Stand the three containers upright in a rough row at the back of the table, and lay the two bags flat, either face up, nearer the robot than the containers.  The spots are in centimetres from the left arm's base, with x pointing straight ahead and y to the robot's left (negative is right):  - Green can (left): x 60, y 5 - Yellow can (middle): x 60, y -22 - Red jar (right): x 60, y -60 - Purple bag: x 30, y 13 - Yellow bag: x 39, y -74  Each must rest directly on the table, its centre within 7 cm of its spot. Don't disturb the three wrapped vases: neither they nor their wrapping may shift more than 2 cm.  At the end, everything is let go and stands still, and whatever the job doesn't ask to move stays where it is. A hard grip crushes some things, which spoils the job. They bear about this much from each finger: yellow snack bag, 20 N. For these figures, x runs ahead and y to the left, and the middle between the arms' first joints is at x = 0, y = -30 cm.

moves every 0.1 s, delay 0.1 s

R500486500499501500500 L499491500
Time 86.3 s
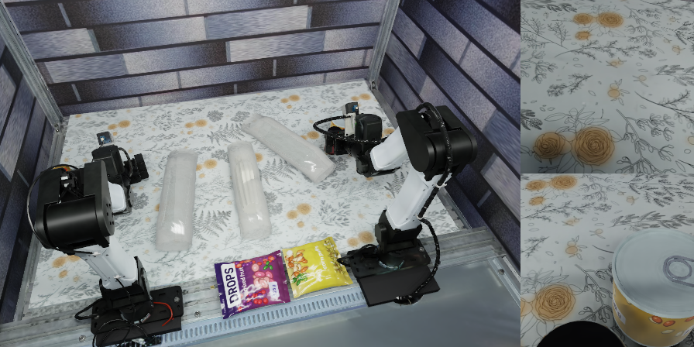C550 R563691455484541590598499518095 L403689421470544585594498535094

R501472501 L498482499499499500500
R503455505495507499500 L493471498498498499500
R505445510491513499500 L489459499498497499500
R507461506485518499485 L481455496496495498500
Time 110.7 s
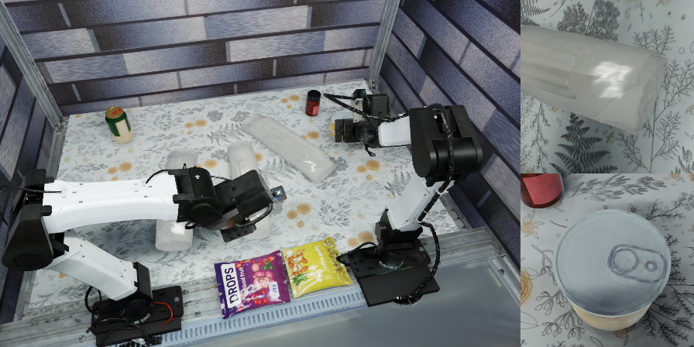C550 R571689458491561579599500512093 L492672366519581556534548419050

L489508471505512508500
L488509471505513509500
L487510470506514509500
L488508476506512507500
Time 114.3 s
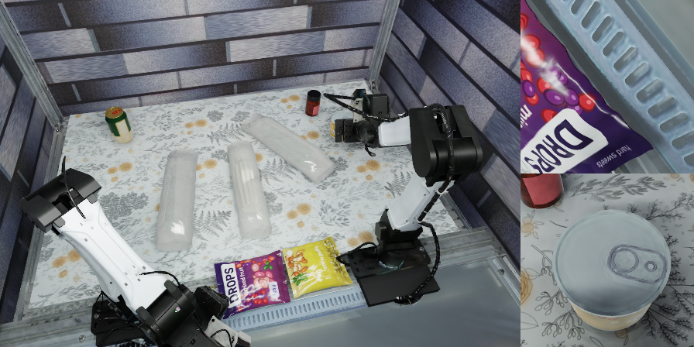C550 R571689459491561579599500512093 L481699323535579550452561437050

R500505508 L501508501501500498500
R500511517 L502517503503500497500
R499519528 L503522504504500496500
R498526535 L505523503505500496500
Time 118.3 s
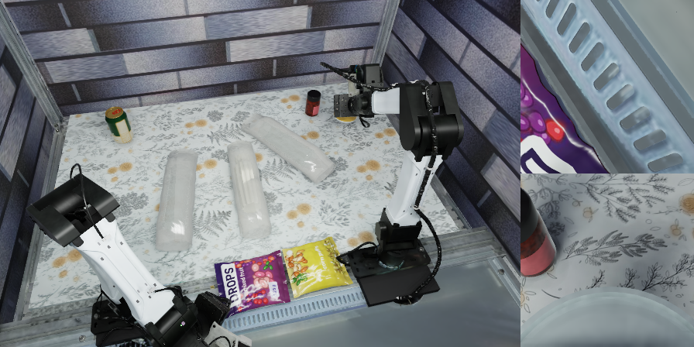C550 R570684478492566575599500511074 L482707324539574554455567441050

R499462504507500501490
R499462504508500501490
R499462504508500501490
R500462504508500501490
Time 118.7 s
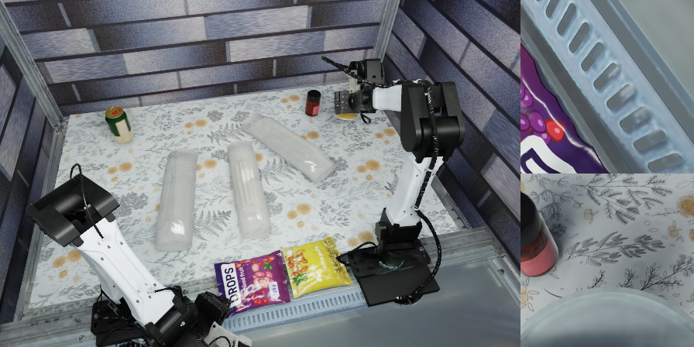C550 R570681477492567574599500511074 L482707324539574554455567441050

R500464504508500501490
R500466504508500501490
R499469504508500501490
R499470505509500501490
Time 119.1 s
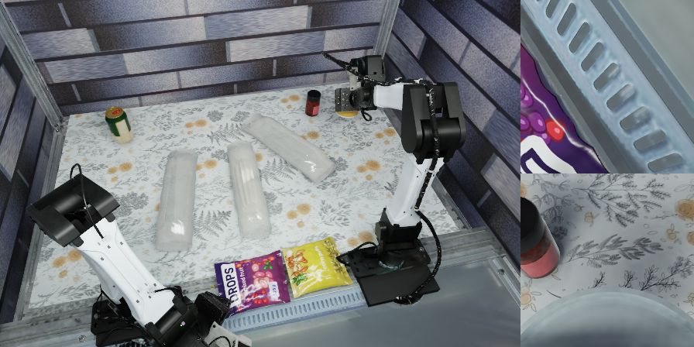C550 R570679477492567574599500511074 L482707324539574554455567441050

R499470505509500501490
R499470505509500501490
R499472505508500501490
R499480505507500500490
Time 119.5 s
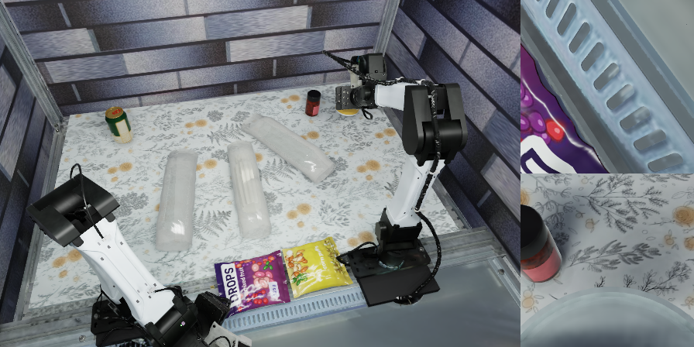C550 R570675477492565576599500511074 L482707324539574554455567441050

R500490504504500500490
R500499502
R500502501
R500503501
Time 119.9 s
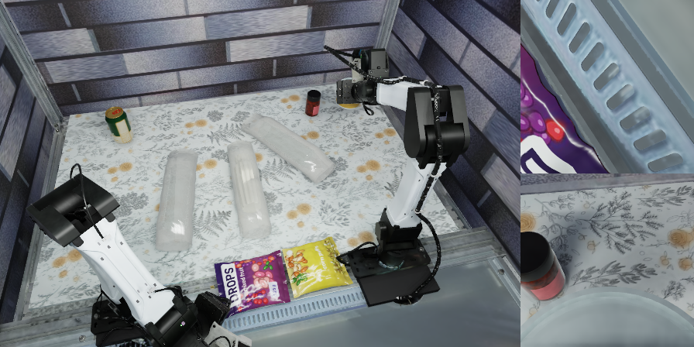C550 R570671478491561579599500511074 L482707324539574554455567441050

R500503501
R500503500
R500504500
R500504500
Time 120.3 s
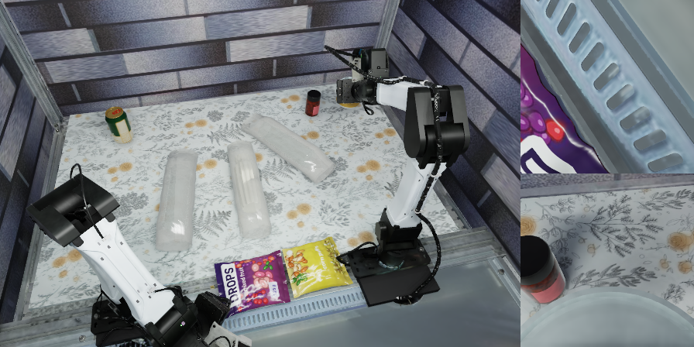C550 R570670479491561579599500511074 L482707324539574554455567441050

R500504500
R500504499
R500504499
R500504499
R500504499
R500504499
R500504499
R500504500
R500504500
R500504500
R500503499
R500502499 L500503500
L501506500
L500506500
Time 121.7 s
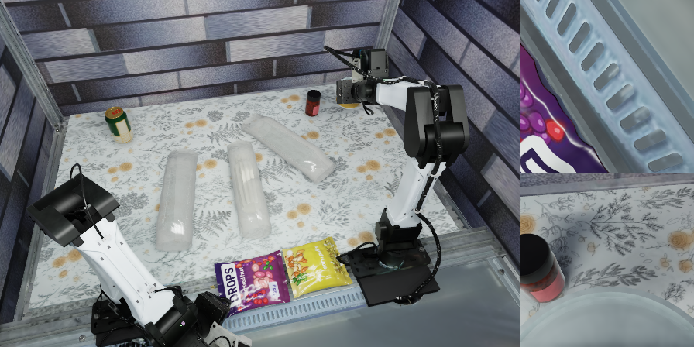C550 R570671479491561579599500511074 L482707324539574554455567441050

L500508500
L499510501
L498512502
L497513503
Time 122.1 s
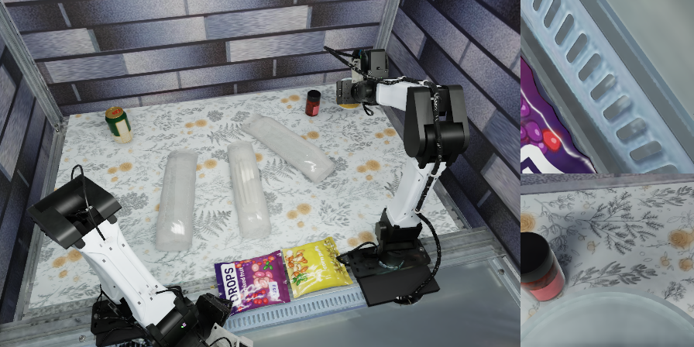C550 R570671479491561579599500511074 L483708324540574554456567440050

L497514503
L496514503
L500500500500500500500
L500500500500500500500
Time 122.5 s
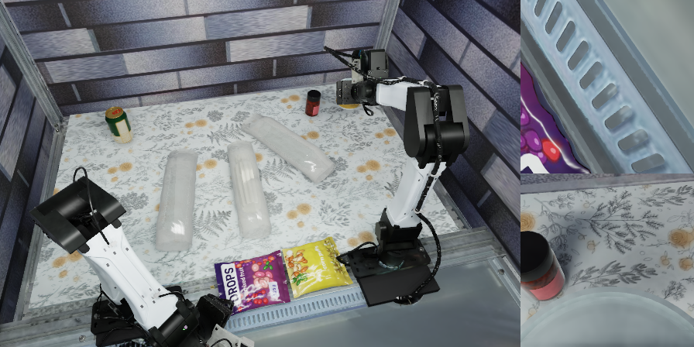C550 R570671479491561579599500511074 L484708324541573555457569442050

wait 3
R487496507501497500490 L498499502500500500500
R475493513502495500490 L496498504502500501500
R463489519503492501490 L498498507505500499500
R455483523504491501490 L500499510508500497500
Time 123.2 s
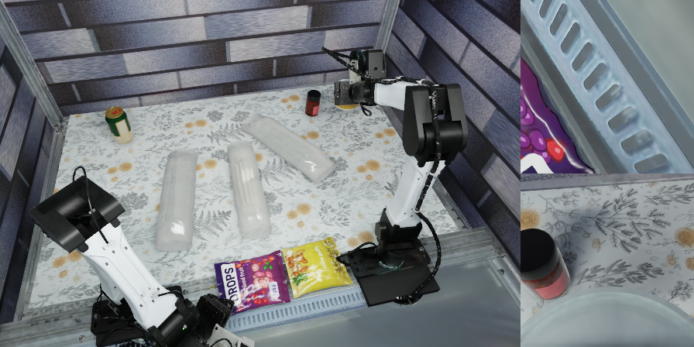C550 R567673480489562578599500514074 L484708324541572555457569441050

R454478523505491501490 L503499512510500495500
R467481517504494501490 L502500511509500496500
R467485514503494501490 L503501512509500495500
R465488512502493501490 L504500513511500493500
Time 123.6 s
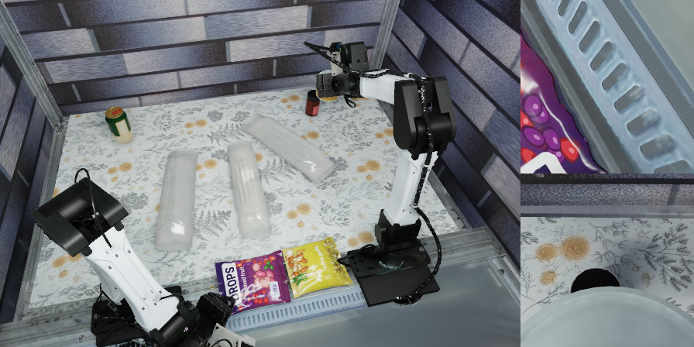C550 R554669486482559579597500523074 L485707326544568559460574445050

R457487515503492501490 L505501515512500492500
R464488511502493501490 L504500513511500493500
R463489509502493501490 L505499513510500492500
R463489509502494501490 L507499513511500492500
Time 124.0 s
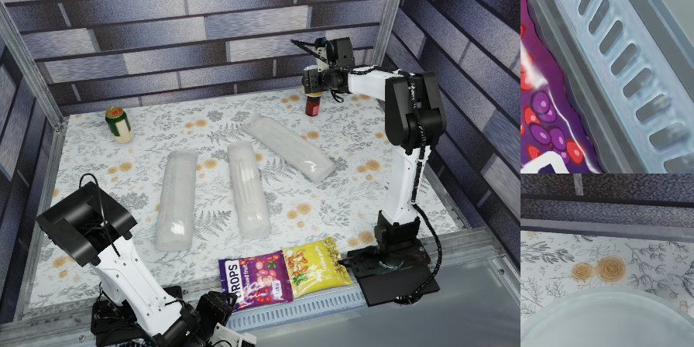C550 R542667489475557579595500530074 L486708328547560564464580452050

R456488510502493501490 L506500515512499492500
R463490507502494500490 L505500513511500494500
R463490506502494500490 L504501513510500494500
R463491505502494500490 L503502513509499495500
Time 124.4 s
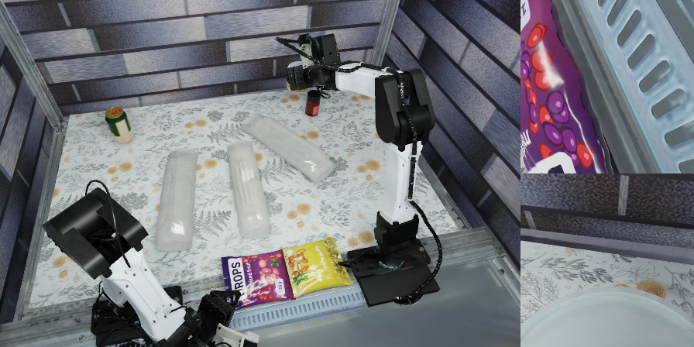C550 R530666491468555578593500538074 L489707331552551569470586459050

R457490507502493501490 L503502514509499495500
R464491505502494501490 L502503512507499497500
R463492503502494501490 L500503511506500498500
R462492502501494500490 L500504509506500499500
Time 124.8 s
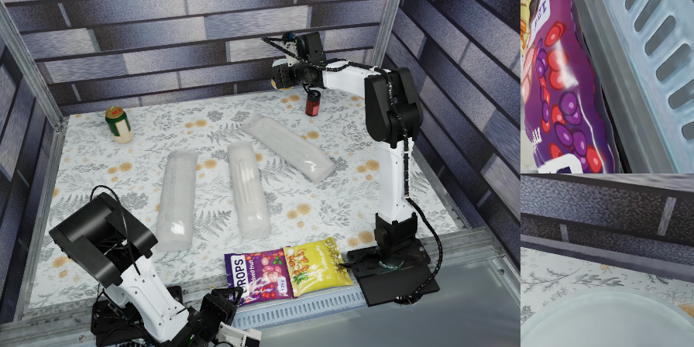C550 R518665493463553576590500544074 L490707333554543572475590465050

R455491502502493501490 L499504509506500499500
R462492500502494501490 L498504508505499500500
R462494498501494501490 L497504507503499501500
R461494498502494501490 L496505507
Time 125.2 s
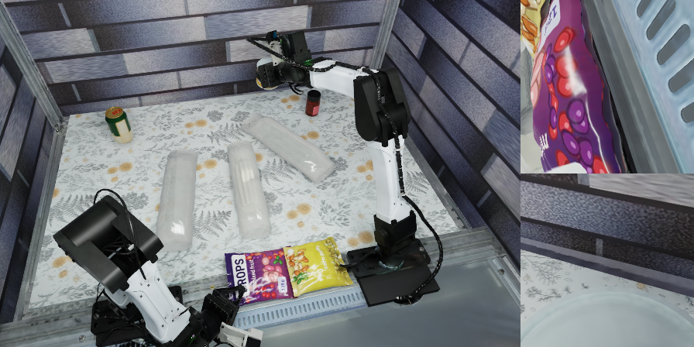C550 R506664493457551574587500550074 L491707334556539573477592469050

R455492499502493501490 L496505507
R463493497502494501490 L495505506502499502500
R462493496502494501490 L495505505502499502460
R461494495502494501490 L495505504501500503460
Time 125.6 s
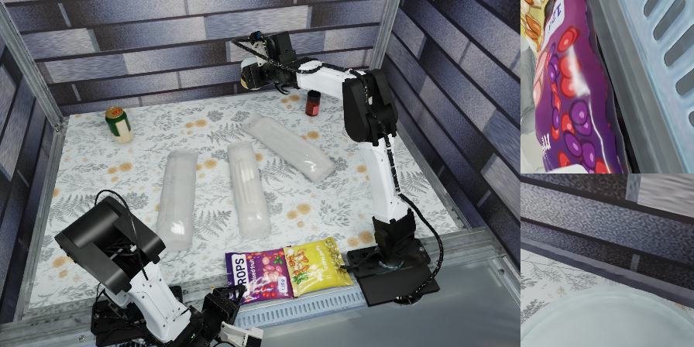C550 R494664492451549572583500556074 L491707334556537574478593470041

R455494495502494501490 L497502502500500502468
R463495494501495501490 L499501500499500501486
R463497491501494500490 L500501499498500500491
R463498491501495500490 L500501499498500500492
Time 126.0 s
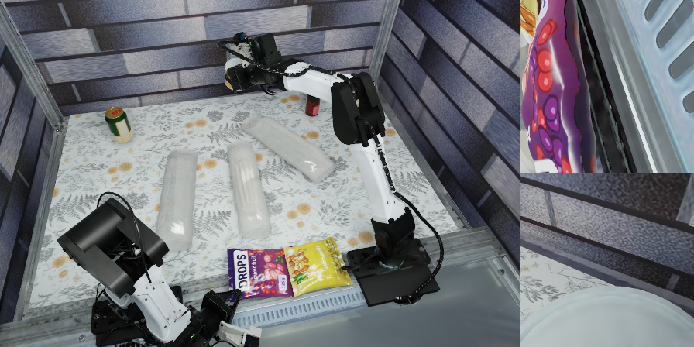C550 R482663491446547569579500561074 L490708335555537575477593471009

R458497492502494501490 L501501499498500500492
R464497492501495501490 L500500499
R465505489500495500490
R467512489499495499490
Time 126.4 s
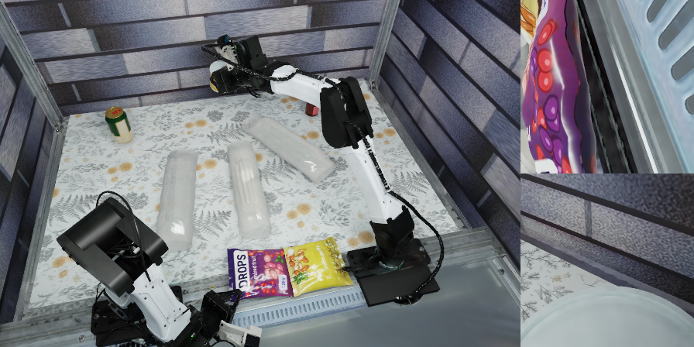C550 R470664488441546567575500566074 L491707335555537575478593470009

R464516489499495499490
R466526489498495497490
R471533488496496496490
R477535490496497496490
